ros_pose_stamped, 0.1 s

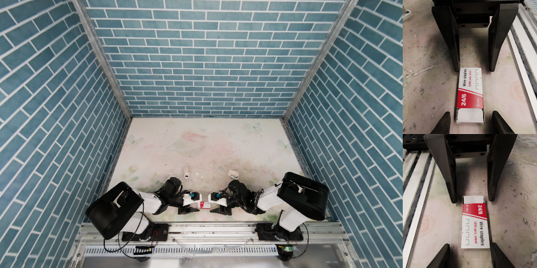R 114 -2 14, -2 82 -57, 100 -1 -4, 45. L 119 74 15, -1 -83 -56, -100 0 1, 47. Camera -133 65 884, 63 -1 -77, -1 -100 1
right_pose: {position: {x: 0.1138, y: -0.0015, z: 0.0138}, orientation: {x: -0.635, y: -0.618, z: -0.316, w: 0.339}}
right_gripper: {position: 0.0454}
left_pose: {position: {x: 0.1190, y: 0.0739, z: 0.0145}, orientation: {x: 0.627, y: -0.623, z: 0.327, w: 0.334}}
left_gripper: {position: 0.0473}

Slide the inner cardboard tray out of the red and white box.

right_pose: {position: {x: 0.1206, y: 0.0091, z: 0.0145}, orientation: {x: -0.628, y: -0.616, z: -0.337, w: 0.336}}
right_gripper: {position: 0.0450}
left_pose: {position: {x: 0.1204, y: 0.0740, z: 0.0157}, orientation: {x: 0.627, y: -0.623, z: 0.327, w: 0.334}}
left_gripper: {position: 0.0484}
